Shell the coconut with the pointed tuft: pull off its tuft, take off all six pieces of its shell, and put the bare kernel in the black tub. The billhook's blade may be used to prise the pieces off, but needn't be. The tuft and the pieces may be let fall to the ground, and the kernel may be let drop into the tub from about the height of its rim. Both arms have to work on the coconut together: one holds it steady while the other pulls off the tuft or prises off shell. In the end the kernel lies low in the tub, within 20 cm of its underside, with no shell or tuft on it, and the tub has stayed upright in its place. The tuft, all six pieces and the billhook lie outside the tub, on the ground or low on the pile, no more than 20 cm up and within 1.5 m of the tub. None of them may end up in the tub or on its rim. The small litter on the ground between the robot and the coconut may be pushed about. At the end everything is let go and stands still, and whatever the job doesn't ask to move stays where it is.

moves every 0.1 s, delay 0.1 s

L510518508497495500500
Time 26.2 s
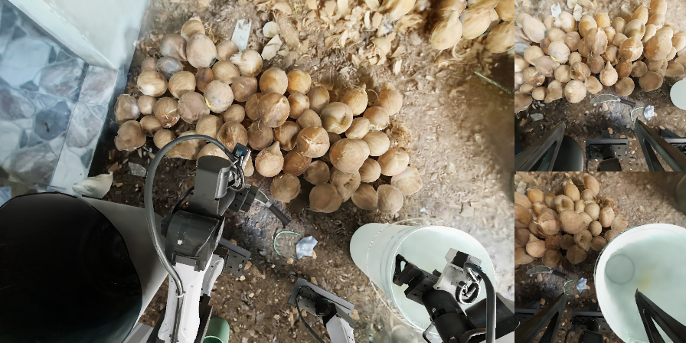C585 R596651205521587544591499459092 L485652258521588542589500455092

L519535515494491500500
L529558523489483501500
L532573528486477501500
L531579528484472502500
L527578525484469502500
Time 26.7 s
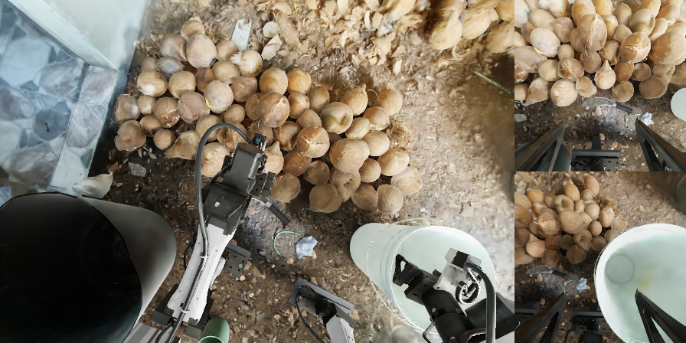C585 R596651205521587544591499459092 L497672266516593534594496465092

L523572522486468502500
L521569520487469501500
L518566516487469501500
L516565514486470501500
L512561510486470502500
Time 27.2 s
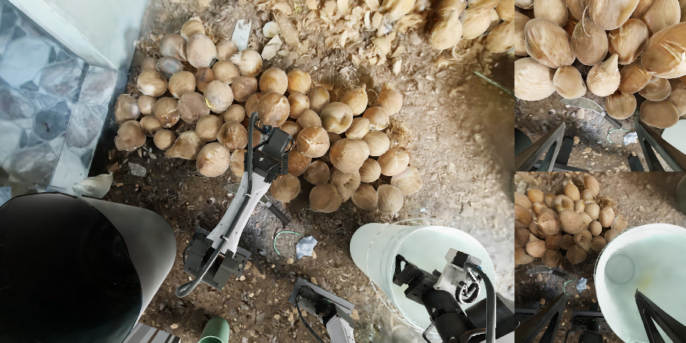C585 R596651205521587544591499459092 L507706275502599513600497504092

L512556511487471501500
L512541512492474499500
L512531512494478498500
L509515510498484497500
L508504510501490497500
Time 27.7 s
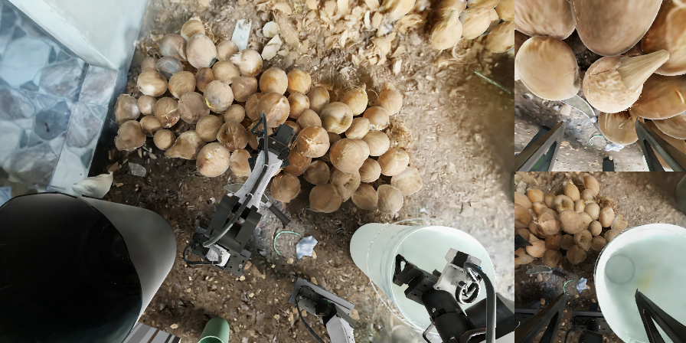C585 R596651205521587544591499459092 L508727275496600496595505531092

L507497509502495497500
L506496509502497498500
L506496509502498498500
L505497509502498498500
L503499506
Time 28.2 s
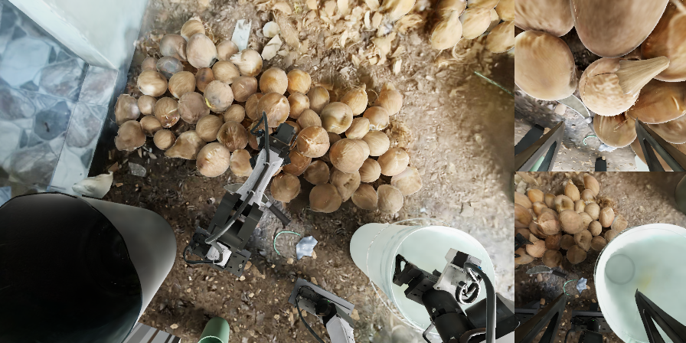C585 R596651205521587544591499459092 L510726276497600497594504535092

L502500503
L501500502
hold
hold
hold
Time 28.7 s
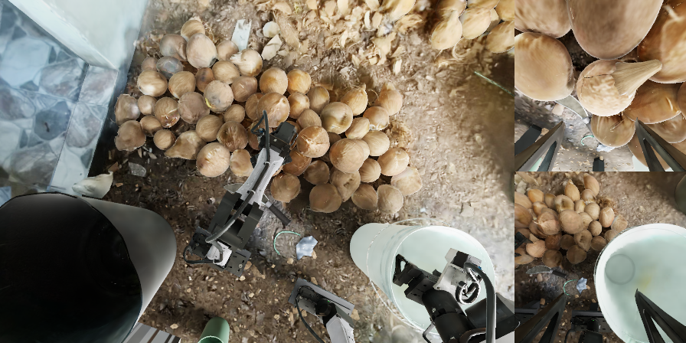C585 R596651205521587544591499459092 L510726277498600497593503536092

L501508504500499500500
L504516507500497500500
L503521506
L502521503
L501512501
L499505500
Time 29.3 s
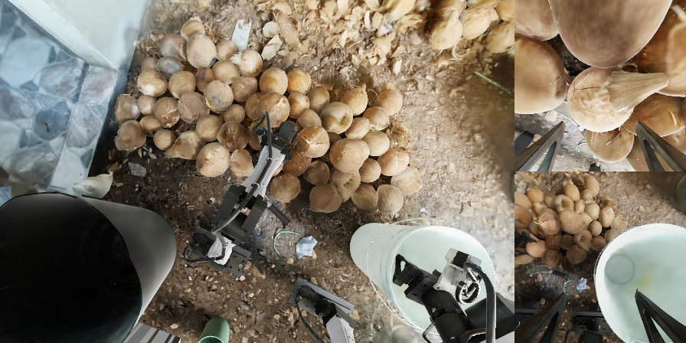C585 R596651205521587544591499459092 L512732280499600498592502538092

L499501499
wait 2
L500504500
L500507500
L500509500
L500509500
L499507499
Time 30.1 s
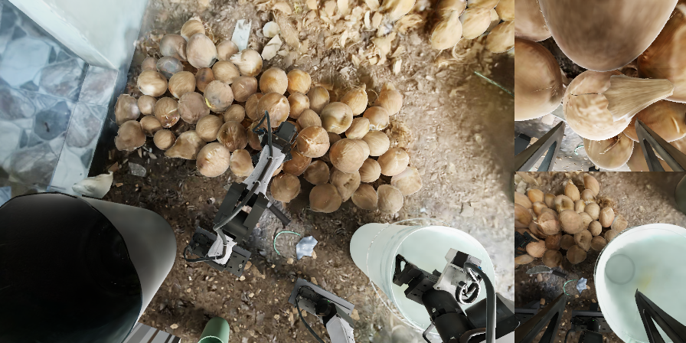C585 R596651205521587544591499459092 L512735281499600498592502538092

L499504499
L500502499
L500502499
L500502499
L500502499
L500502499
hold
L499502499
L500502499
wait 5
R492503507503495501500 L500500499500500500474
R484505515506490502500 L500500499500500500474
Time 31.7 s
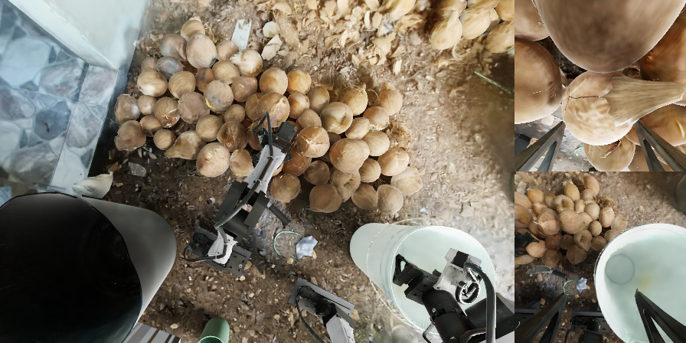C585 R596652205521587545591499459092 L512736281498600497592503538090

R471508524510483504494 L500500499500500500478
R458507529514476505494 L500500499500500500479
R451508531516473506493 L500494499500500500479
R449509531517472506500 L500489499
R448511531517471507494 L499470498500506500490
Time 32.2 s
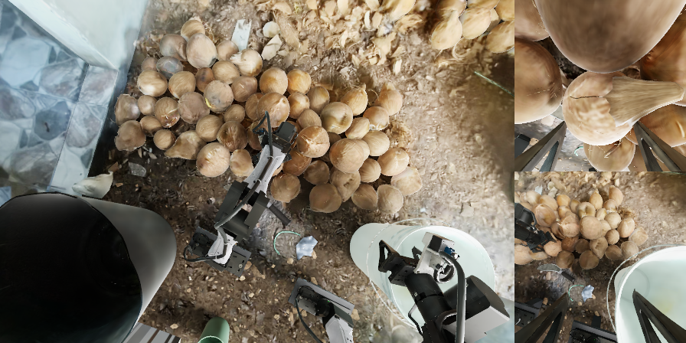C585 R586658216506580559598507480084 L512736281498600497592503538088

R448513529516470508500 L499451498500513500490
R447514528516470508494 L498434497502525499483
R446515527516470507500 L501419504506534496485
R446516524516470507494 L503416510510540493485
R447517523515470508500 L502419511512543492485
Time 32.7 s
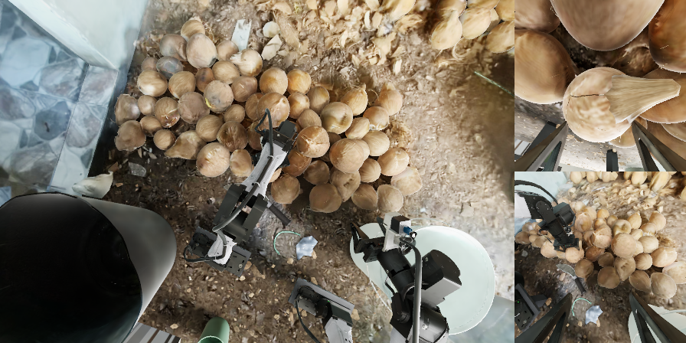C585 R569666231478565573598514517075 L510727275494599487598509519082

R448521522514470508494 L499428505511546493490
R448525522513469508500 L495436499508548495490
R448528520513469508494 L492440496508551495490
R449528519513469508500 L492441496509553494490
R449530517513470508494 L490443493509556493490
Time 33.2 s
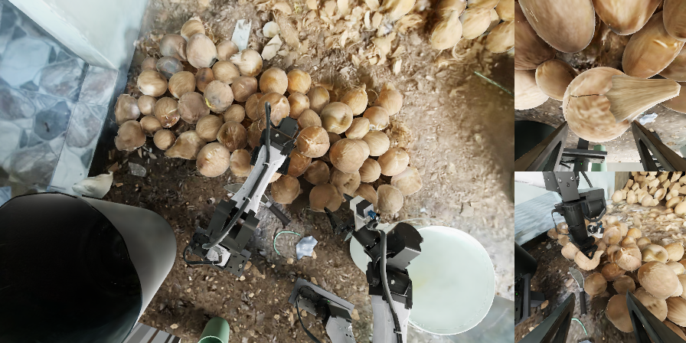C585 R552676243448547571584512553066 L509712273495599490594501465082

R449531515513470508500 L487447489508558494490
R450532513513470508494 L483456484507562495490
R451534512512469508500 L480465480506564497490
R457530509511473507500 L483471485505547498490
R463522508511476506500 L488474492505530499490
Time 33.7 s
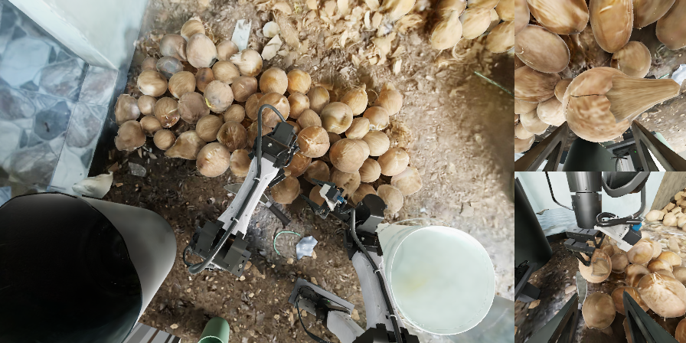C585 R533695253420529553556506582058 L505702267498600494544496410082

R476502505510484504500 L491476498505515498490
R486491503508489503500 L492477498505508499490
R492486502506493502500 L492477498505505499490
R494487503506495501500 L493477498505503499490
R494491503504496501500 L494478499506502498490
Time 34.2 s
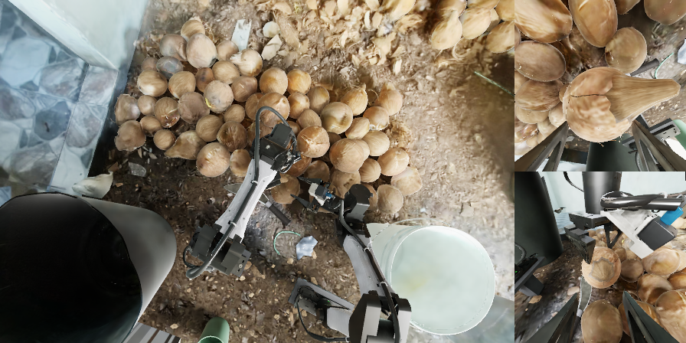C585 R529697253414523545547503588058 L504700266497600495533496406082

R495492503504497500500 L497483501505501498490
R496494503503497500500 L499491501503500499490
R497496501
R498499500
hold
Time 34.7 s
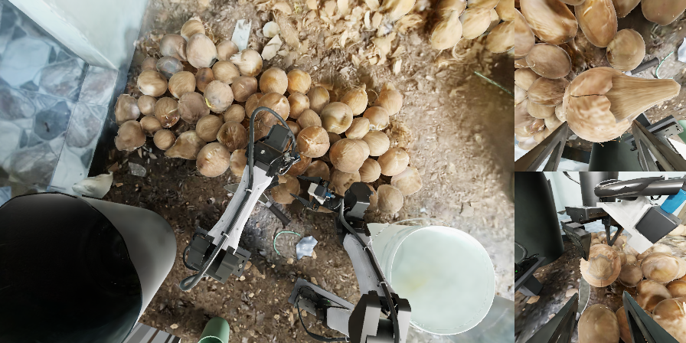C585 R528695254412522543544499590058 L503696266499600499532500405082

hold
hold
hold
hold
R492497507500501500493
R483494514500501500493
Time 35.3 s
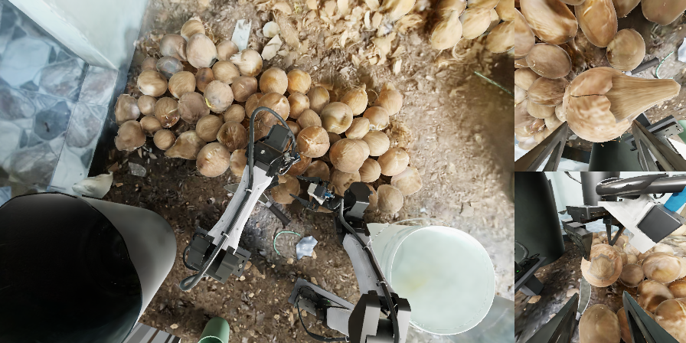C585 R527695254412522542543500590056 L503696266499600499532500405082

R479496516
R482501515498503500500
R490505512496504500500
R494505510496505500500
R499502509498505499500
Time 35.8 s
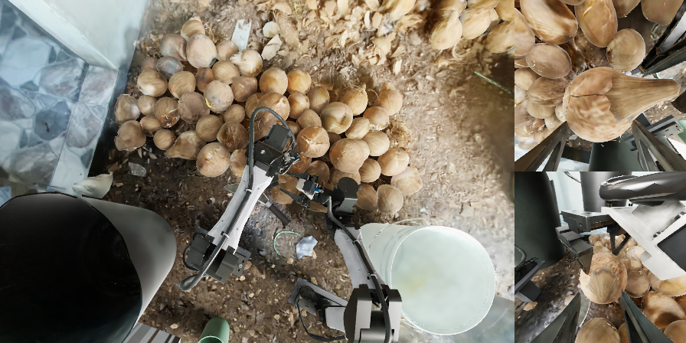C585 R519695257411521540540499591052 L503696266499600499532500405082

R501501507499504499500
R503501506499504499500
R503501505499503500500
R502501505499503500460
R502501505499503500460
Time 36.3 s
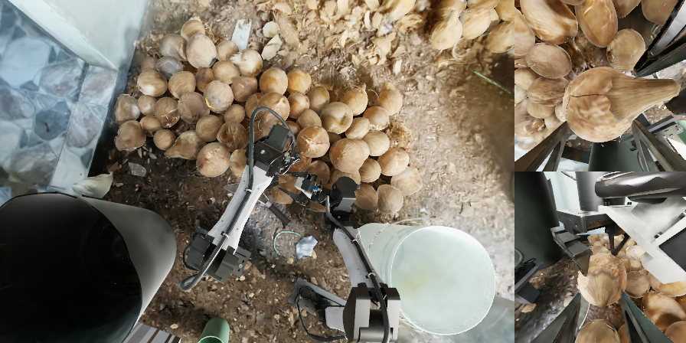C585 R518695258411521540541499591041 L503696266499600499532500405082

R502500504499503499470
R502500503499502499483
R502499503500502500484
R502499502500502500484
R501500502 L500501500500495500490
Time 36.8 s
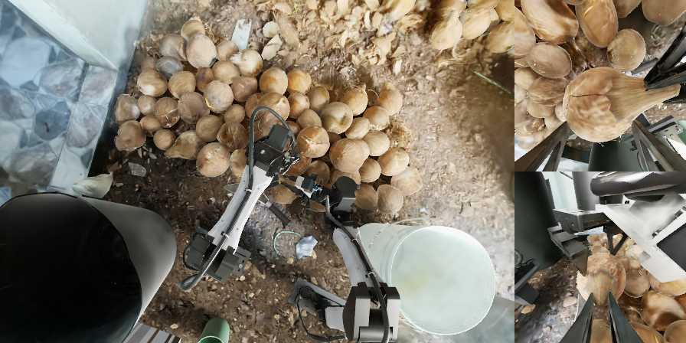C585 R518695259411521541542499591017 L503696266499600500532500405082

L500502499499489500490
L500501498499481500490
L500501498499475500490
R504500498 L500501499499466500490
R508499496 L501501500500458500490
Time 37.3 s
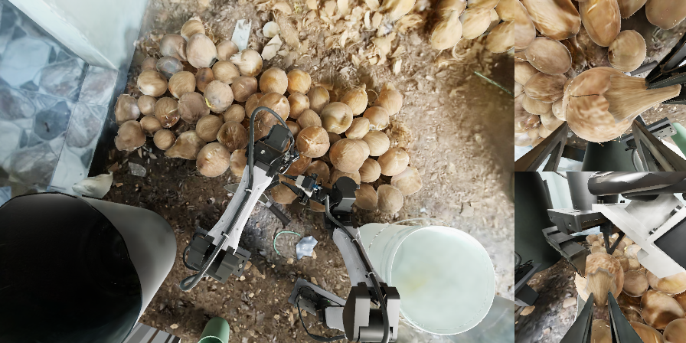C585 R518695259412521542543501590017 L503696266498600499539500408082

R518496491 L502501502501445499490
R526494486 L502501504502433498490
R526493472502508499490 L501502508502421498490
R518495456503514500490 L498500510503418499490
R496506439499522502490 L494499512503421503490
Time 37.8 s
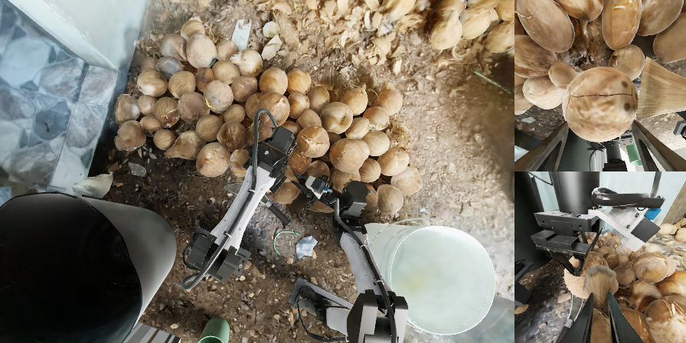C585 R527694254418521553553497585017 L504696265499600496588499452082

R486510445497533502490 L496499506500425503490
R472516463495541504539 L498500504498427503490
R471522484494547504539 L497501503497427503490
R480526501494549504540 L497500502496428503490
R492525508495550502518 L498500502496429503490
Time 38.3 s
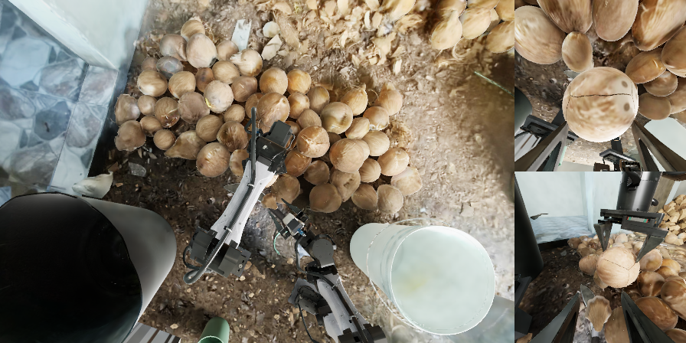C585 R510695238438517577577496563057 L503696267498600495595504530082

R501526512495548500522 L498500501496432504490
R501518513498545499514 L499501501495434505490
R501505518502541500513 L499501500495439505490
R500504518503537500507 L499501501495443505490
R504505517502531499506 L498501500495450505490
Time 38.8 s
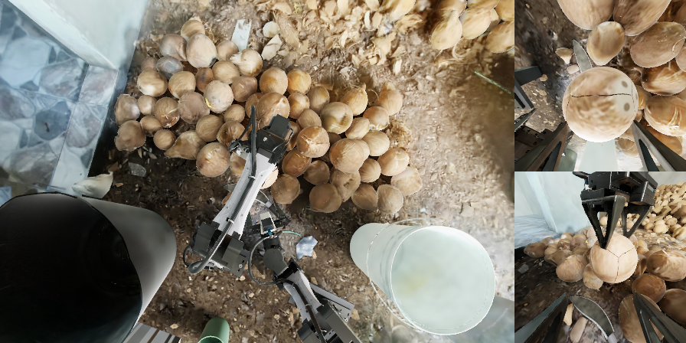C585 R500704242481520596598499520087 L503696268498599489546511588082

R505505516501525499500 L498501500495455505490
R507502510501516499500 L498501499496469504490
R506500504501509499500 L499501498497481502490
R504501500500504498500 L498501497498490501490
R500502499 L498501497498495501490
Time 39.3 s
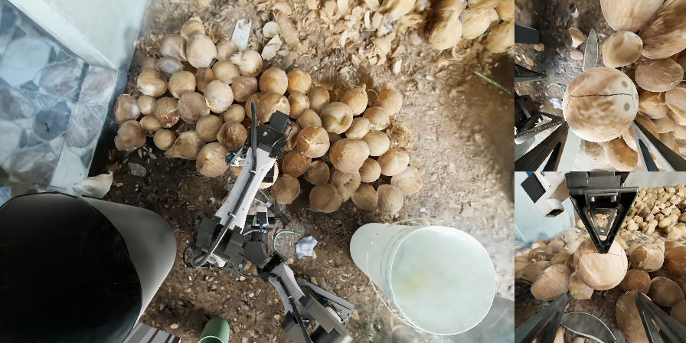C585 R501704247506518598600500494091 L503696269499599486505514599082

R498503499 L498501496498497501490
R497503499 L498501497
R497503500 L498501497
R498501500 L498501498
L499501498
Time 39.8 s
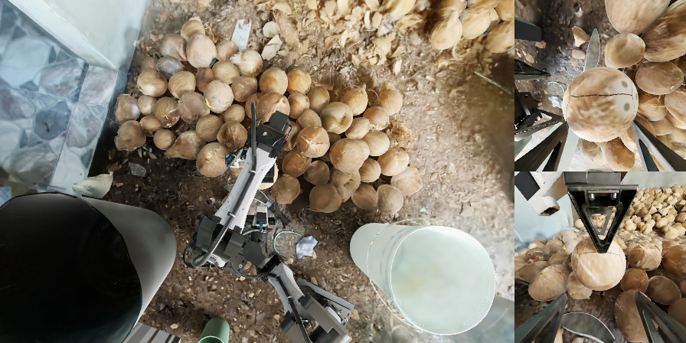C585 R501705247507519598600499493091 L502696269499599485502515599082

hold
hold
hold
hold
R499501510
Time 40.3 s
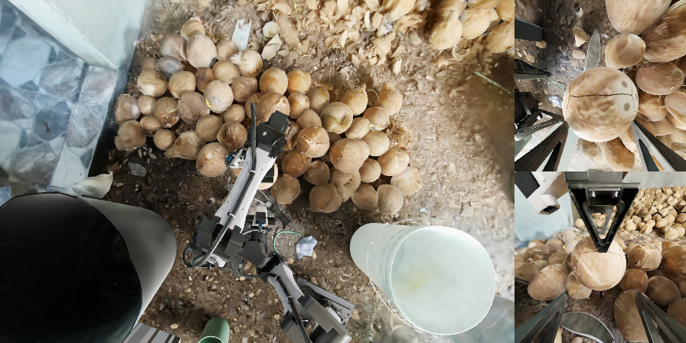C585 R501705247507519598600498493091 L502696269499599484501516599082

R498502519
R499504526
R504506529
R505506525
R504505520
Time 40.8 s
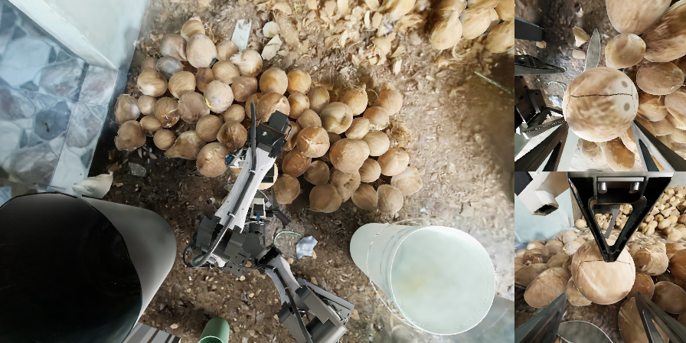C585 R499706254507518598600498493091 L502696269499599484501516599082

R503504513
R504503509
R505502508
R505502507
R505502507
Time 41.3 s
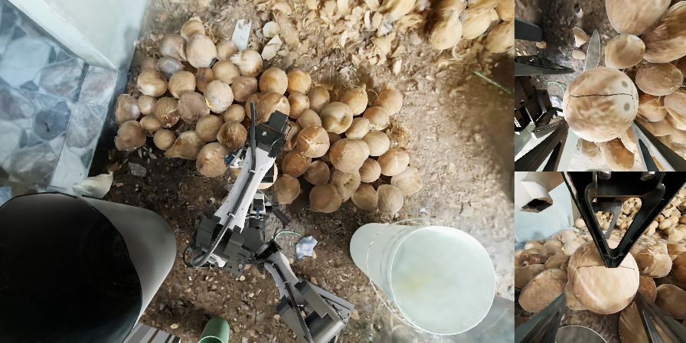C585 R499706256507518598600497494091 L502696269498599485501515599082

R505501507
R505501507500500501478
R504501506500500501478
R502500503500500501484
R502500502500500500485 L501500498
R502500502500500500486 L501500497
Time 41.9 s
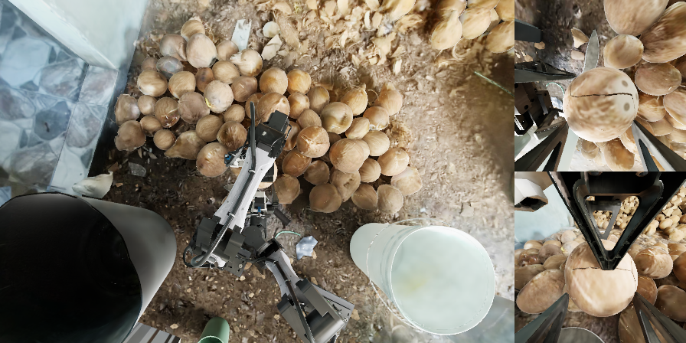C585 R500707258506519598600497494084 L502696269498599485502515599082

R501500501500500500486 L501500497
L501500497
L501500497
L501500498
L501500498
L501500498
L501500498
L501500498
L501500498
L501500498
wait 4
L501500499499505498490
L501500499499510498490
L501500498499513497490
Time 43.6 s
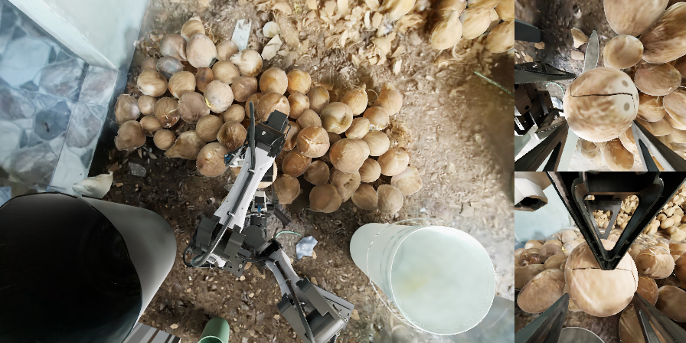C585 R500707258506519598600497495083 L501696269499599485502515599082

L501500499500516497490
R501499501500501501488 L501499498500518497490
R500499501500500501488 L500499498500521498490
R499499500500500502488 L499499498500524498490
R498499500 L497499498500527499490
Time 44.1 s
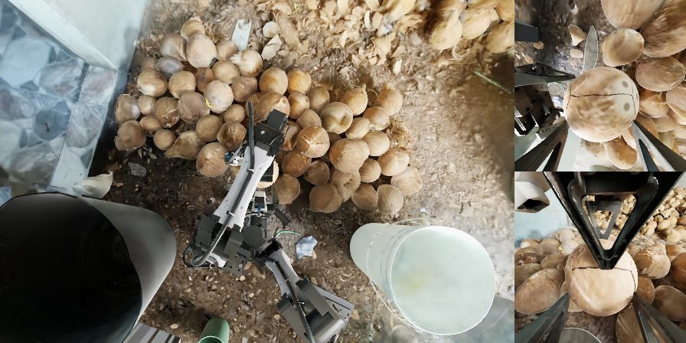C585 R501707258508519598600495493082 L503696270502599484507515599082

R497499498500499503490 L496500498501529499490
R496498497500498504490 L495500499501530500490
R495498494500497504490 L494499499501533500490
R494497490500496505490 L492500500502535500490
R494496484500494505490 L492500500503542500490
